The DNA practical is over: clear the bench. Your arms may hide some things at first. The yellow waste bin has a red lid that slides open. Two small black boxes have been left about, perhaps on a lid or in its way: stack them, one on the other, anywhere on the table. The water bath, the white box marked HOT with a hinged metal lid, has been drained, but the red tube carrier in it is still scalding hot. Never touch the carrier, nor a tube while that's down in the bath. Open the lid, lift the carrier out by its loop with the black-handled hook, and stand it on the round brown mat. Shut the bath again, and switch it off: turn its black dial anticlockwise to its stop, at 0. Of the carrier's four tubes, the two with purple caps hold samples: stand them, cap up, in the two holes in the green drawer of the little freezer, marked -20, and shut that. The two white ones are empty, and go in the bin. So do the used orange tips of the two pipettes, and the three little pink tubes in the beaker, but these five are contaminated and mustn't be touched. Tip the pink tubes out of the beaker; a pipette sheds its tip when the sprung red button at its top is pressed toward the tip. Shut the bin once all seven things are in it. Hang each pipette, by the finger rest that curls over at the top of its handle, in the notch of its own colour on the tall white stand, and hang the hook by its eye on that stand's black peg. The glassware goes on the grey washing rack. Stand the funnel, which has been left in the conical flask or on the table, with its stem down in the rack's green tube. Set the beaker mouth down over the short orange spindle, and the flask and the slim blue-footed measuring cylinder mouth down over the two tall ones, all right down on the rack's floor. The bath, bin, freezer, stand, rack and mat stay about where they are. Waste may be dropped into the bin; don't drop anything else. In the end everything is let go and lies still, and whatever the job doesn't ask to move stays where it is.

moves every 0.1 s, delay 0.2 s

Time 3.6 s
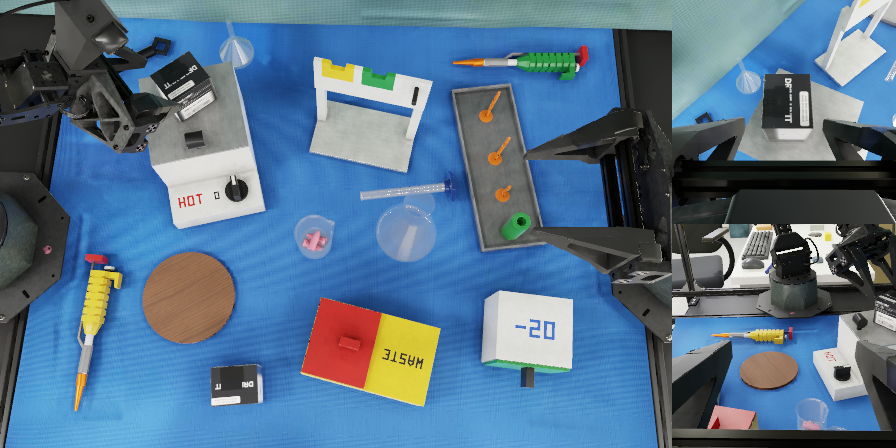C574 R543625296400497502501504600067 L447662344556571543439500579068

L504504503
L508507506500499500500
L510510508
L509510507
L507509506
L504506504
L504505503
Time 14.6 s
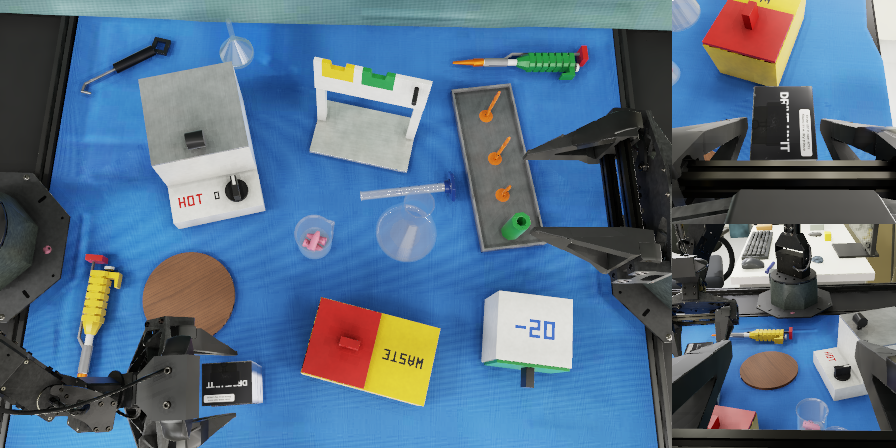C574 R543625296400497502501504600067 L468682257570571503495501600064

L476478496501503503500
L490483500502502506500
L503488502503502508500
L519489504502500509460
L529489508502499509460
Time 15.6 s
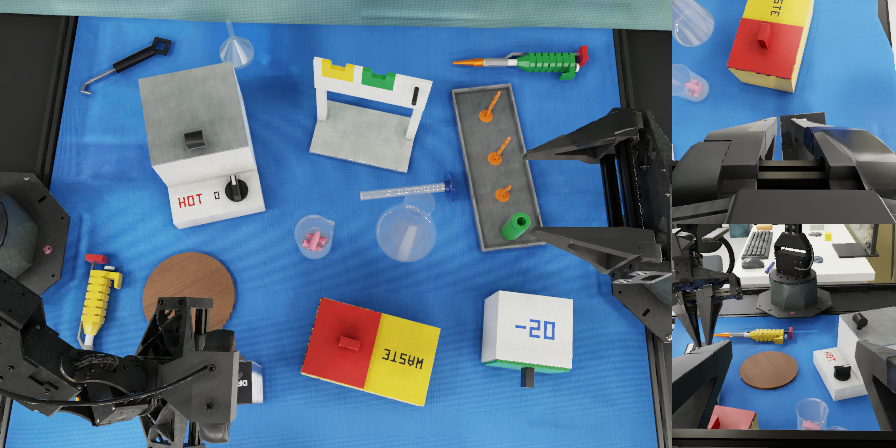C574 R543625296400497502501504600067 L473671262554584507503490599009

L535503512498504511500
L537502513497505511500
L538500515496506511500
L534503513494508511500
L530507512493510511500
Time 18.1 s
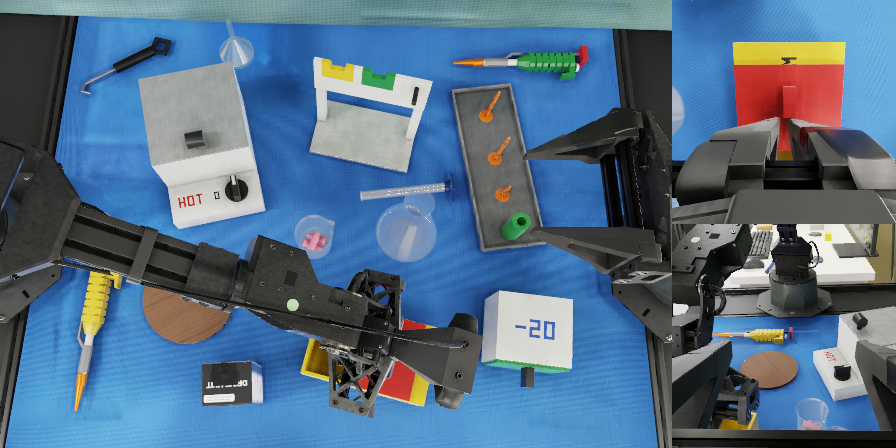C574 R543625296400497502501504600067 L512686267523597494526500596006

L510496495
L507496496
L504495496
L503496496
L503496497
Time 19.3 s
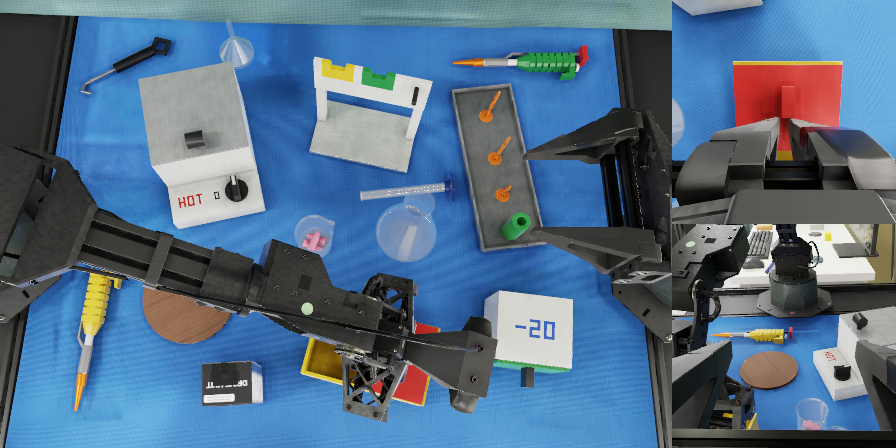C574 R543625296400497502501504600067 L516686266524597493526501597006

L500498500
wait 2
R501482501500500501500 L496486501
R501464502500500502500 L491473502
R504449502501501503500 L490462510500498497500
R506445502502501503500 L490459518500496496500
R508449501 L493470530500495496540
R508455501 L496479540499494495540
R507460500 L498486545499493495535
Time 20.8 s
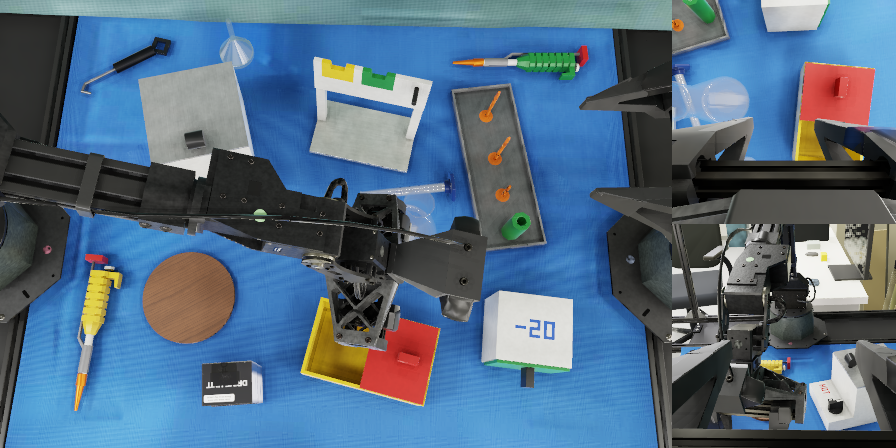C574 R546601296400496502502504600067 L514666285536593494516500599053

R500493501 L496490536500495495500
R500495500 L497493528500496496500
R500497500 L498496523500497497500
L499499520499497498500
L498500518499497498500
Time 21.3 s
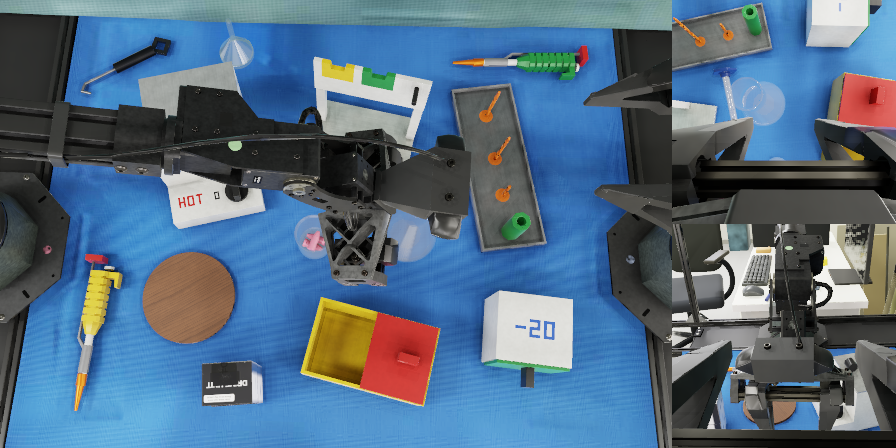C574 R546599296400495502502504600067 L515661299545589496510499600053

L498501516500497499500
L498500514500497499500
L498502512
L498501511500498499500
L498501512
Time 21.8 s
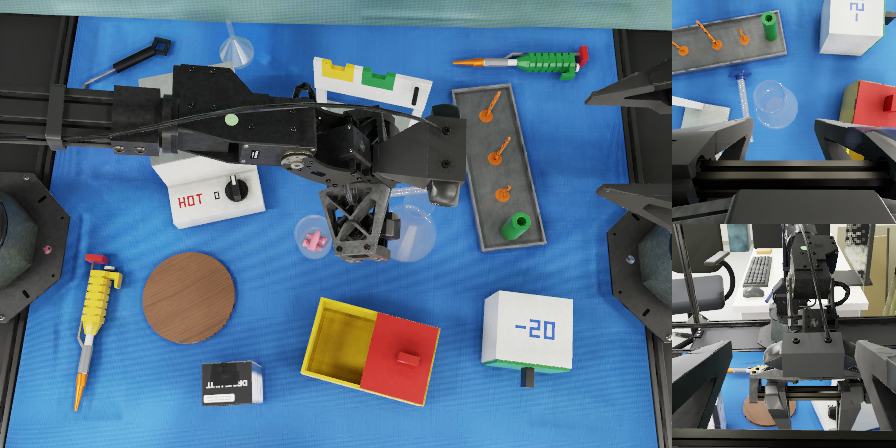C574 R546599296400495502502503600067 L516660305548588497506500600053

L498501511500498499500
L498502508
L497501506
L497502503
L497502503
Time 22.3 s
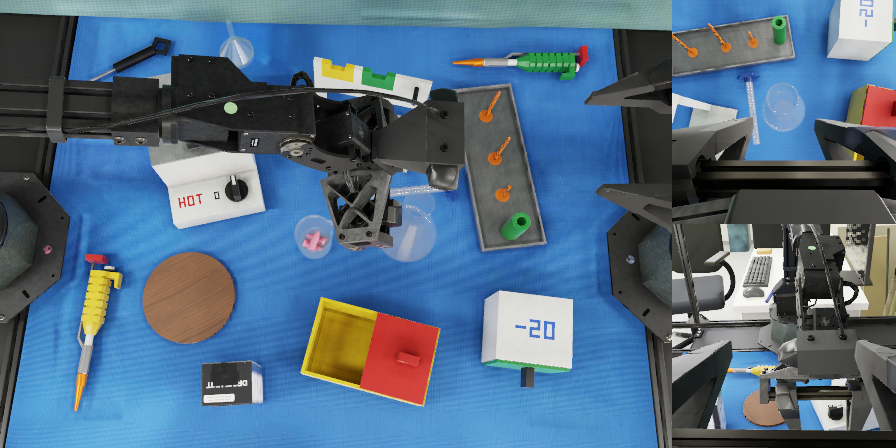C574 R546599296400495502502503600067 L516659308550587498504500600053

L497503503
L497503503
L497502503
L498501503
hold
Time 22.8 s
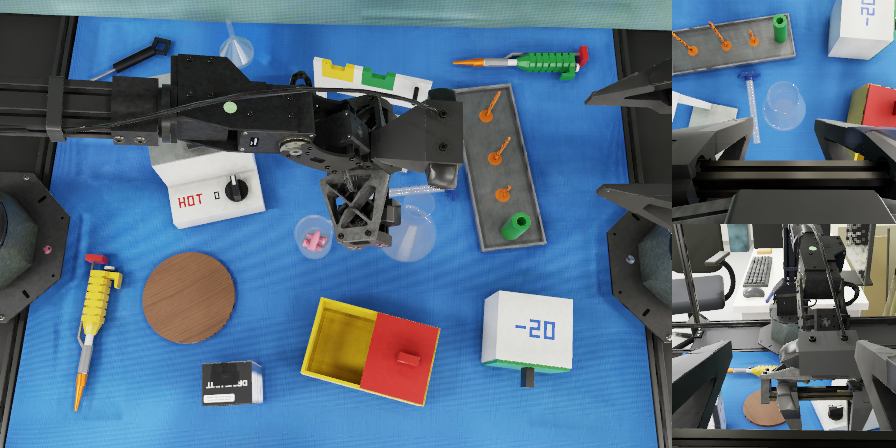C574 R546599296400495502502503600067 L516660308549587498504500600053

hold
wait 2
L504508500
L509515499
L512523499
L513528499
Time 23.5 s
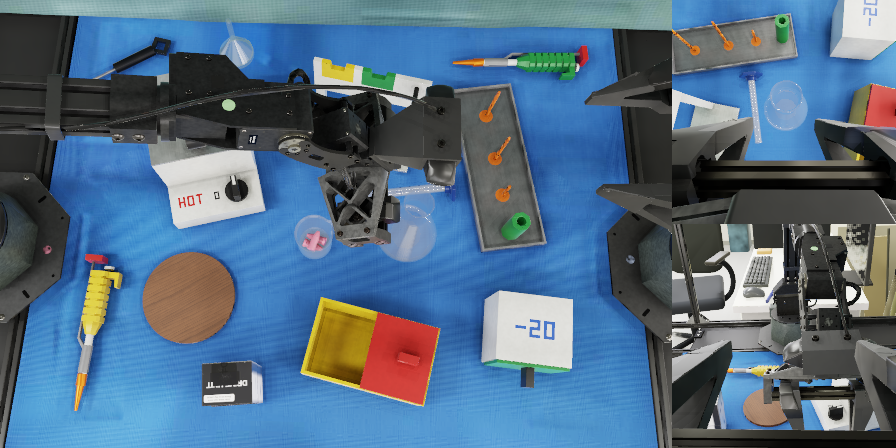C574 R546599296400495502502503600067 L516660309550587498503500600053

L513526498
L513522498
L512518497
L510512497
L508510497
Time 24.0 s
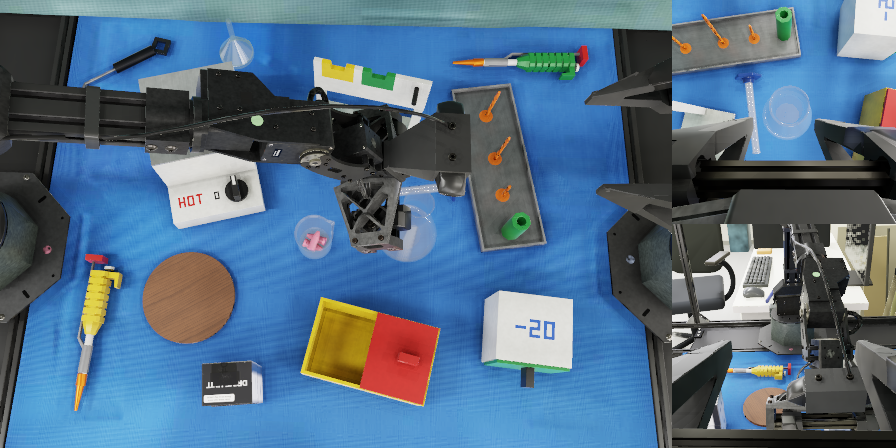C574 R546599296400495502502503600067 L520669309549587499503500600053

L508509497
L509510497
L509510497
L508511497
L508511496
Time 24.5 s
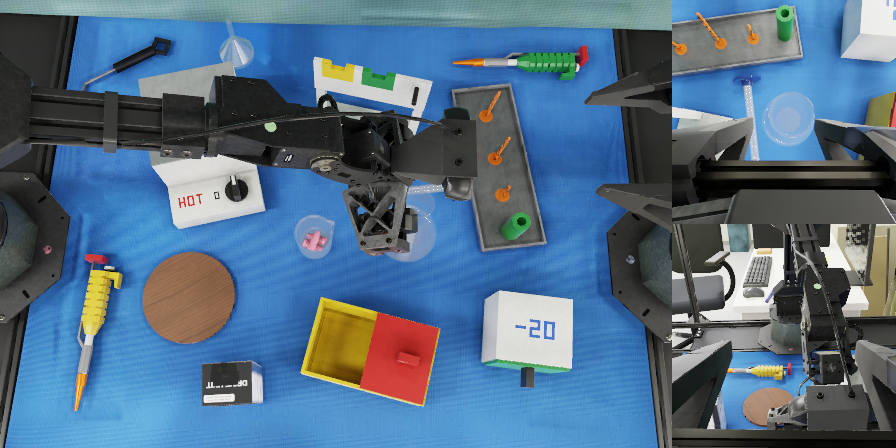C574 R546599296400495502502503600067 L522672309549587499503500600053

L506508496
L505505496
L505503496
L504503496
L504504496
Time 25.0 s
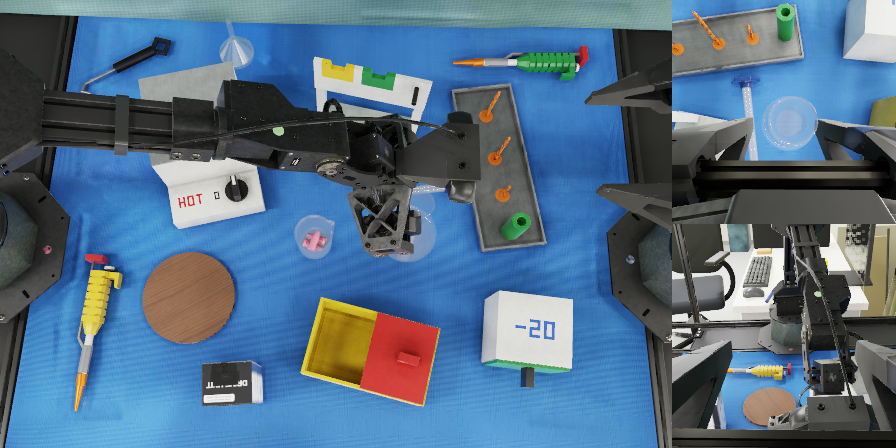C574 R546599296400495502502503600067 L523674309549587499503500600053

L503502496
L502501497
L501500497
hold
hold
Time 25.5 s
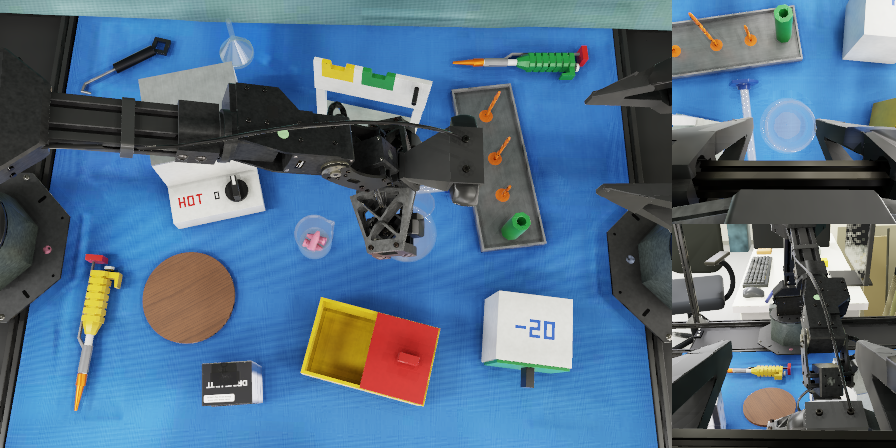C574 R546599296400495502502503600067 L524675309549587498503500600053

hold
hold
hold
L500499501500500499460
L500499501500500499460
L499501501500500500460
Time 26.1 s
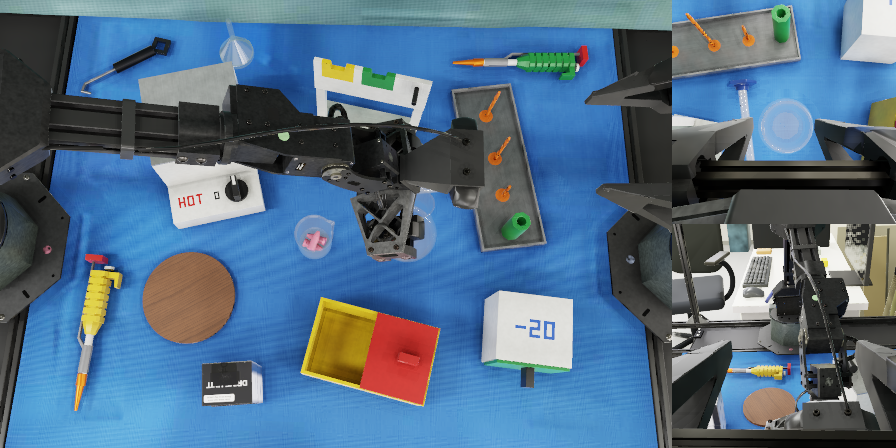C574 R546599296400495502502503600067 L524675308549587498503500600047

L498501501500500500466
L498501501500500500466
L499501501500500500466
R500513506495502502500 L499492501
R501528512490504504500 L498485501
R502532513489505504500 L499482500
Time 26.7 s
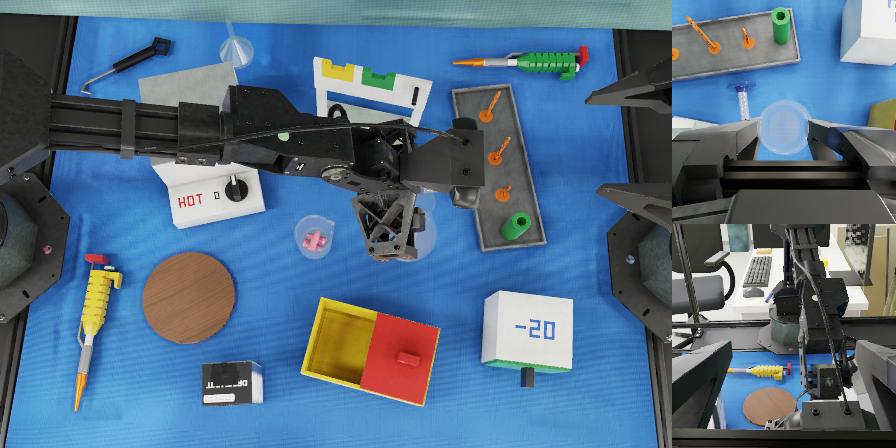C574 R546599296400495502502504600067 L525675308550587498504500600035

R504534514488505503500 L502468501497499497490
R505538514488506503500 L505456502495499494490
R505536514489505503500 L505454503494499493490
R506535513488505501500 L508452508492498492490
R508536512488505500500 L511450511489497490490
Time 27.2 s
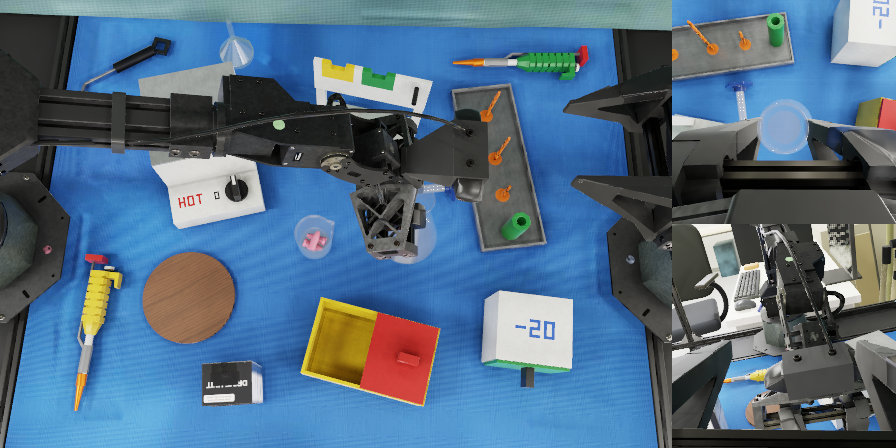C574 R547612302401490512509520597067 L524669307549587495504504600035

R508536512488506500500 L513448513487497489490
R502534510487506499500 L513446512486497489490
R496531508487505498500 L512444512486497488490
R492529504486503497500 L511446511487498488490
R494521502492502497500 L511446511486498488490
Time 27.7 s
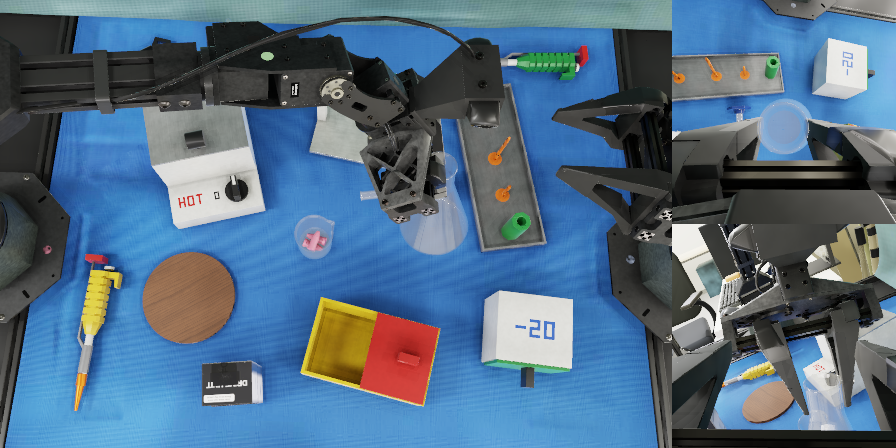C574 R550624308403491523518538591067 L528653311558579482502521598035

R497513500496500498500 L511446510487499488490
R500508498 L510451510488499489490
R501506498 L507467507492499492490
R501506499 L505474506493499494490
R501506499 L505477505493500494490
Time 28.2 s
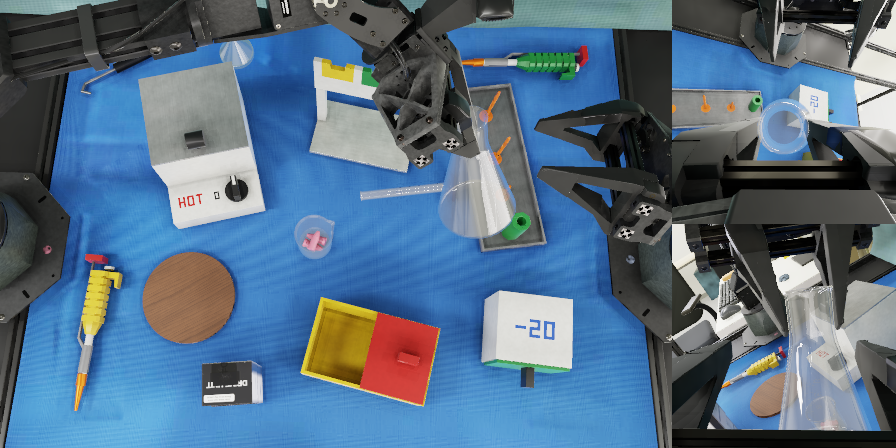C574 R548629309404494526520547586067 L533635315569566469504539592035

R500504499 L505477506493500494490
L505481506494499495490
L504484505495499496490
L504487505496500497490
L503488504496500497490
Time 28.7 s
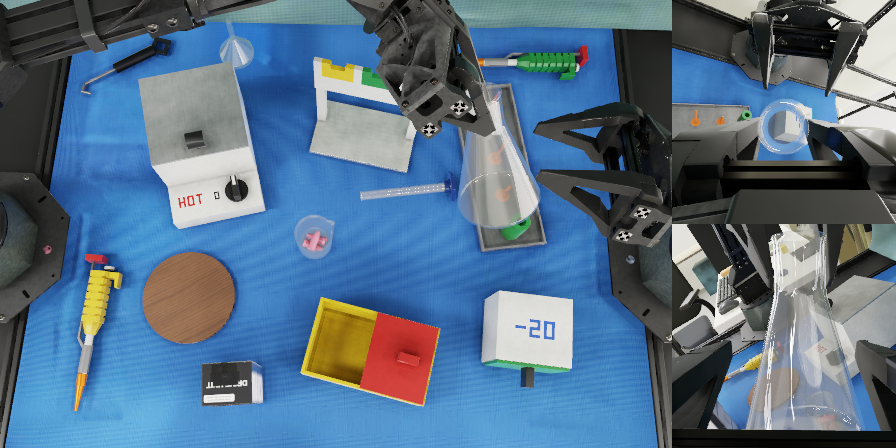C574 R548630309403495525520546586067 L534627316573558464506547588035

L503487505496499497490
L503487505496499496490
L503489504497500497490
L502492504
L501494503
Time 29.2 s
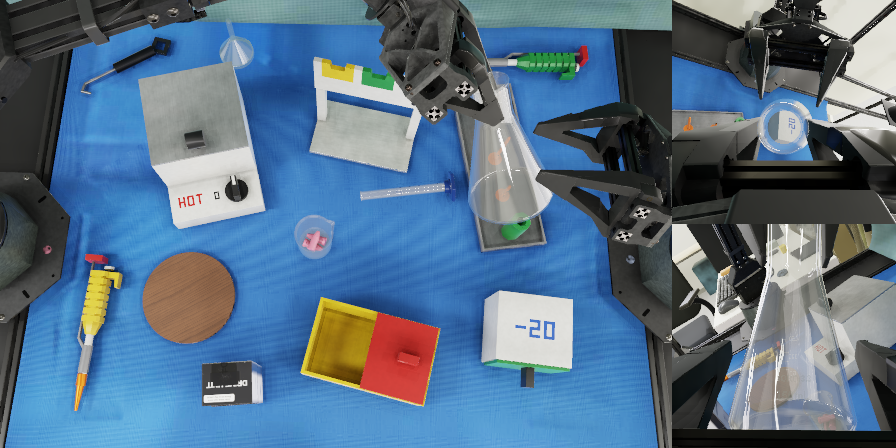C574 R548631309403495525520546586067 L535624317575554462507551586035

L501495502
L501495503
L501495503
L501496502
L501498502
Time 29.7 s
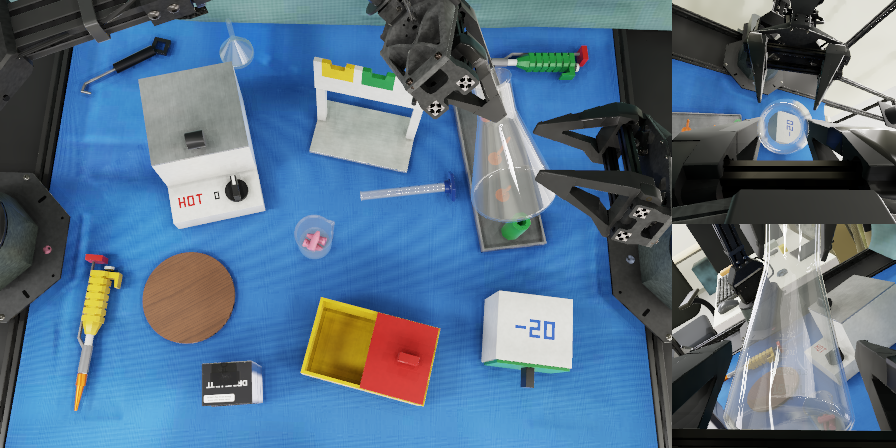C574 R548631309403495525520546586067 L536622317575553461508552585035

hold
hold
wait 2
R494500501500500499500
R487500503499501498500
R484498504
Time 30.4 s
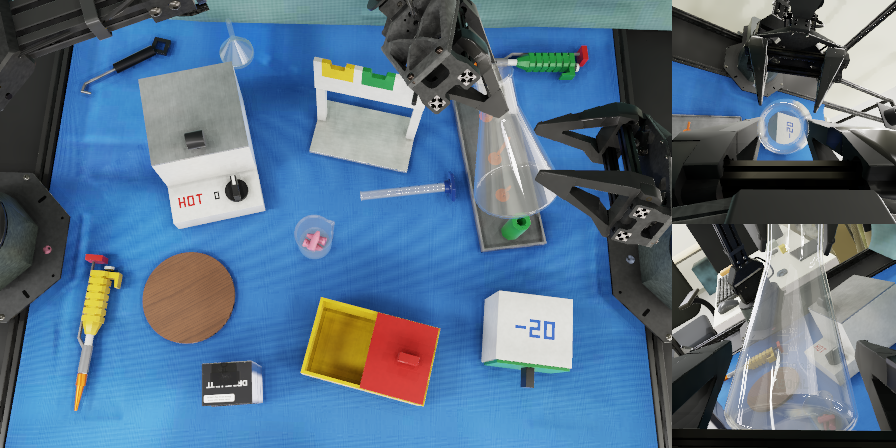C574 R548631309403496525520546586067 L536622318576552461508552585035

R485493505
R487491505
R491491504
R493491504
R492491504
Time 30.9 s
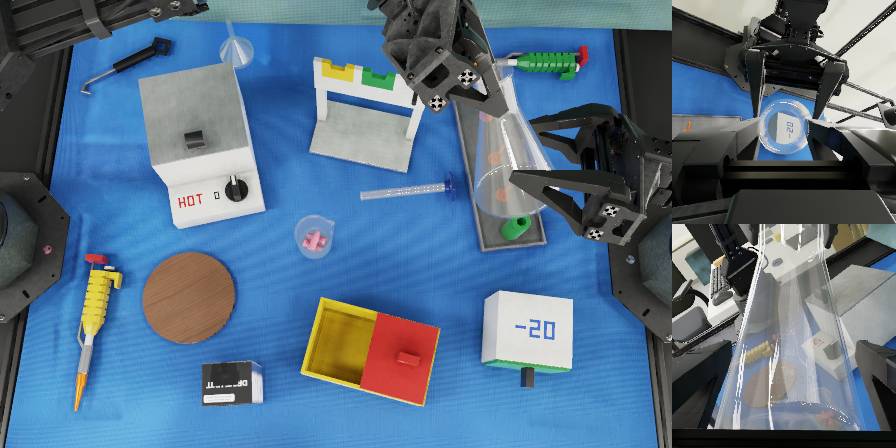C574 R542633310403499525522547586067 L536622318576552461508552585035

R491491504
R491490504
R493490504
R495490504
R497490503
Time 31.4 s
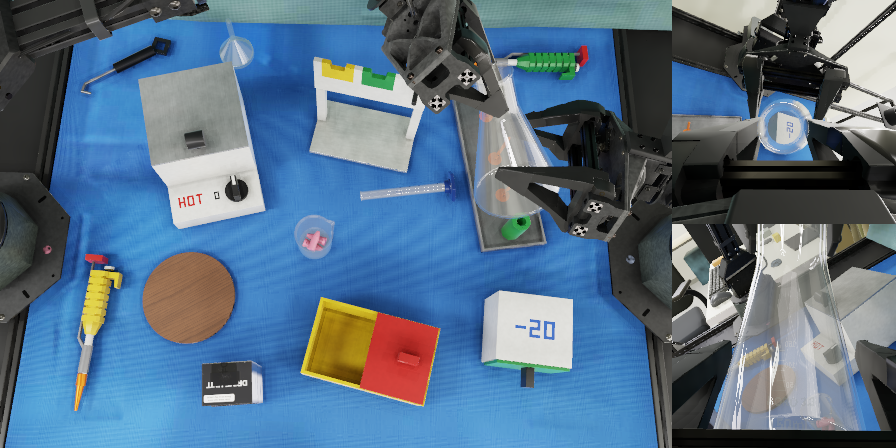C574 R539633310403499525522546586067 L536622318576552461508552585035

R499491502
R499490502
R499491502
R499491502
R500493502
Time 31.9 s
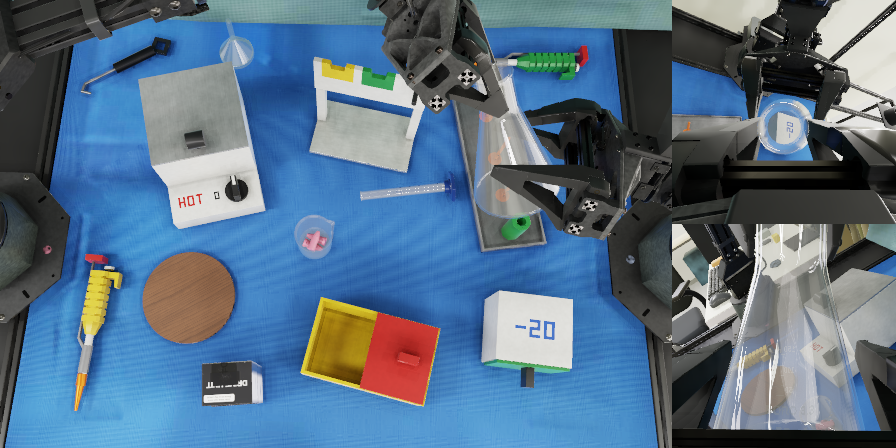C574 R538633311403499526522546586067 L536622318576552461508552585035

R500495501
R500497501
hold
hold
hold
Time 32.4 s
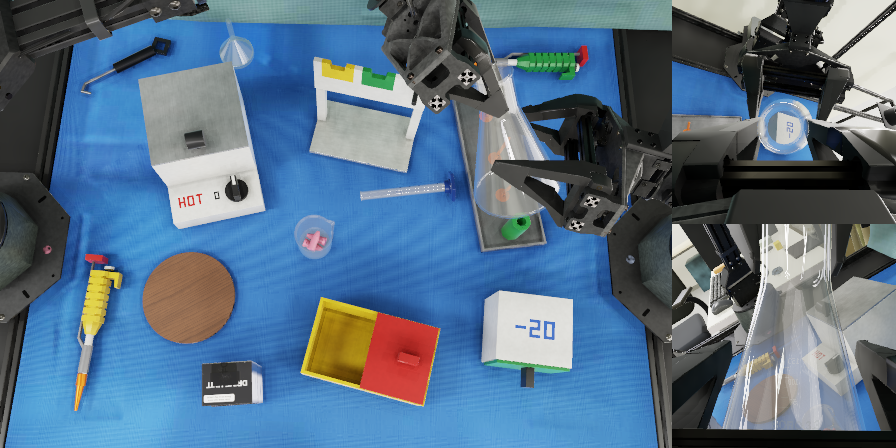C574 R538631311404497526522546586067 L536622318576552461508552585035

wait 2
R500500500500499500460
R500500500500499500460
R500500500500500500460
R500500500500500500460
R500500499500500500460
hold
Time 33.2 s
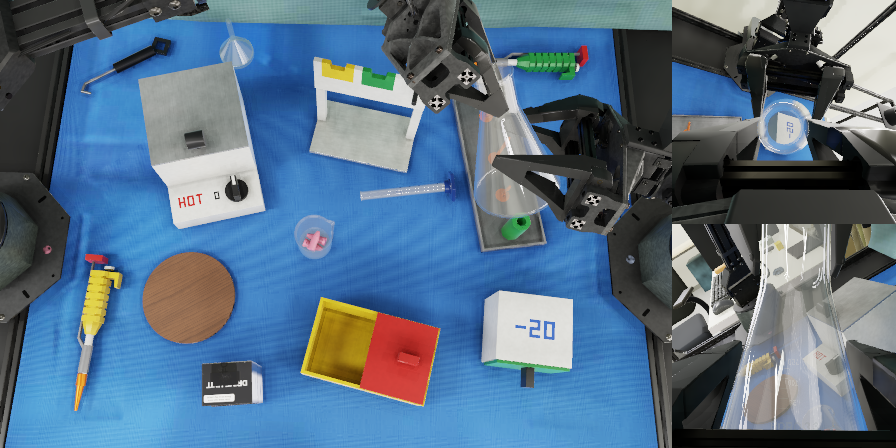C574 R538631311403497526522547586056 L536622318576552461508552585035

hold
hold
hold
hold
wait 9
L500500499500500500518
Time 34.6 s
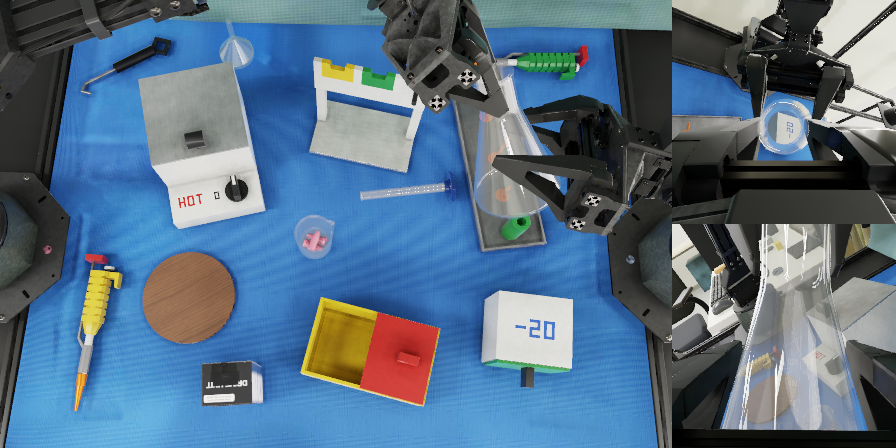C574 R538631311403497526522547586056 L536622318576552461508552585035

L500500500500499500518
L500500500500500500516
hold
hold
hold
hold
